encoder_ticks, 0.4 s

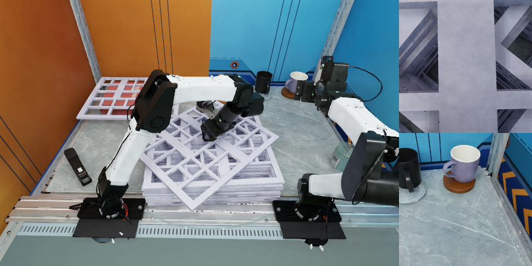R joints -8 55 43 -12 6 0, 334 -369 242, 89 -23 -39, -23 -97 4, 93. L joints -64 124 112 -87 -26 -109, 237 -8 111, 33 33 -89, 69 -72 -1, 60. Camera -385 33 676, 74 0 -67, 1 -100 1
1959,2670,2535,1917,2120,2049,93,1323,3461,3319,1063,1754,805,60

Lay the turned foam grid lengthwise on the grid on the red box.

1959,2670,2535,1917,2120,2049,93,1323,3451,3313,1067,1753,806,60
